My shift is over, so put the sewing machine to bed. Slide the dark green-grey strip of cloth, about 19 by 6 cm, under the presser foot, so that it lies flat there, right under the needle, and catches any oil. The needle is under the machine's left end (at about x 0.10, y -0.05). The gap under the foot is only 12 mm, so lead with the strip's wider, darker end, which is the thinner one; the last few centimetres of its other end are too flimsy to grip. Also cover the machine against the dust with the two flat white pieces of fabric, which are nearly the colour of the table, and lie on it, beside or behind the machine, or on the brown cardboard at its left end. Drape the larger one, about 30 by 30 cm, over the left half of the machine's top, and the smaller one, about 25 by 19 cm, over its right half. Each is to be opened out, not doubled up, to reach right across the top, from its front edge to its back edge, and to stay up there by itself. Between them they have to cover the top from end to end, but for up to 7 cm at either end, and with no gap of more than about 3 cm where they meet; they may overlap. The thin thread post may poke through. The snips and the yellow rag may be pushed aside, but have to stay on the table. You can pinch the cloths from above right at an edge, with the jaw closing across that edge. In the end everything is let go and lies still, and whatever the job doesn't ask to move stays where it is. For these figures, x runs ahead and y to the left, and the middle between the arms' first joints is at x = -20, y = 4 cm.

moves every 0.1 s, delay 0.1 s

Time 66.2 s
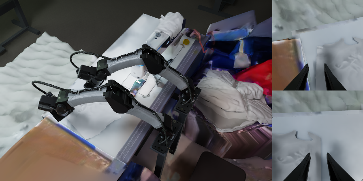C552 R436768456461588528556498583042 L404767414474587541572489569040

R499498499
R499498499
R498498499
R498498499
R499498499
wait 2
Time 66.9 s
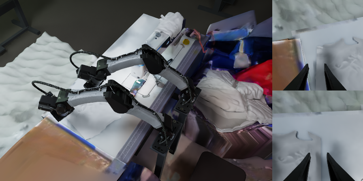C552 R435767456461587528556498583042 L404767415474587541572489569040

hold
R498513503 L498512503
R496526507 L497525507
R496533509 L497533508
R498539509 L498538507
R498534507 L498537504
R496526504 L498534501
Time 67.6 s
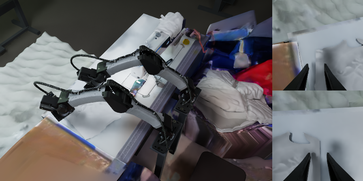C552 R435776458462588529557498582042 L402773418472586542573491568040

R496516501 L500526499
R499515501 L501520499
R502515501 L503516499499499497500
R504515501 L504516498499499497500
R504515501500498497500 L505516498499499496500
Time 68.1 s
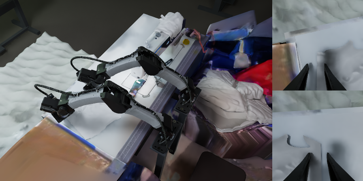C552 R433776458459586529557500582042 L401776418471586542573492568040

R505514501500498497500 L505516498499499496500
R505514501500499497500 L504515498500499497500
R506513500499499497500 L504511499
R506512500499499497500 L503508499
R507512500499499496500 L504507498
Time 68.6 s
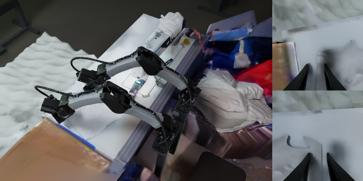C552 R432777459457586529556500583042 L401778418471586542572491569040

R507511500499500496500 L505507498499500497500
R508511500499500495500 L505507498499500497500
R508511500499500495500 L505507498499500497500
R508511500499500496460 L505507498499500497460
R508511500499500495460 L505507498499500497460
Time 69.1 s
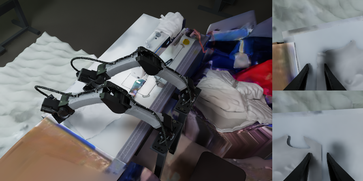C552 R430777458455585528556502583022 L402778419472585544573489568019

R511513501500500494479 L503507495497499498482
R512514497500499493493 L503507495497499498492
R511512497500499494493 L503507495497499498492
R511512498500499494493 L503507495498499498492
R511511498500500494493 L503506495498499498492
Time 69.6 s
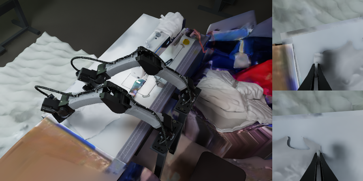C552 R431777459455585529556502583009 L401778419471585543573490568009

R510511498500500494493 L503506496498499498492
R510510498500500494493 L504506497498500498492
R510510499500500495493 L504506497
R510510500500500495493 L504505498
R510510500500500495493 L504506498
R510510500500500495493 L504505498
R510510500500500494493 L504505497
R507482498501500499493 L504478496500500500492
R504455495502500503493 L504451495502500502492
R508433493503500504493 L508429492503500504492
R511412490504500506493 L510408489504500506492
